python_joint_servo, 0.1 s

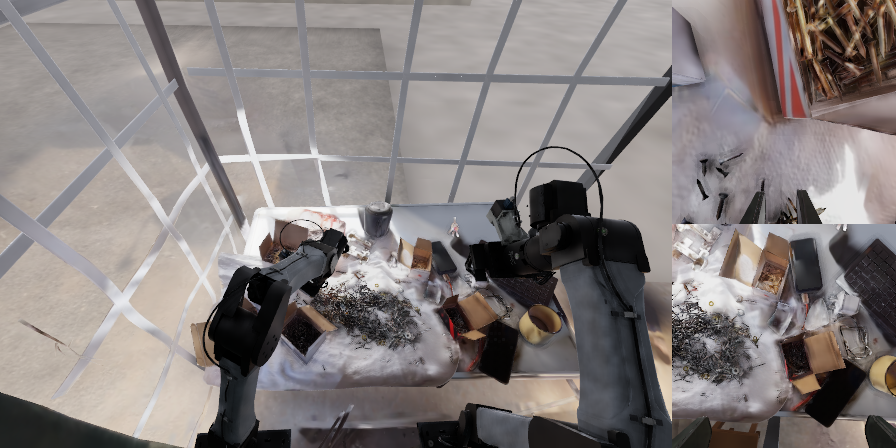R joints -12 77 97 -85 -6 -12, 270 -287 310, 44 2 -90, 3 -100 0, 92. L joints -27 119 83 -47 -22 -83, 397 113 43, 30 28 -91, 82 -56 10, 20. Camera -44 48 813, 66 -3 -75, -4 -100 0
right.servo_j([-0.205, 1.345, 1.698, -1.484, -0.107, -0.209])
right.gripper.move(0.092)
left.servo_j([-0.479, 2.069, 1.456, -0.814, -0.390, -1.453])
left.gripper.move(0.020)

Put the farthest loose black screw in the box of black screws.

left.servo_j([-0.479, 2.104, 1.460, -0.821, -0.383, -1.453])
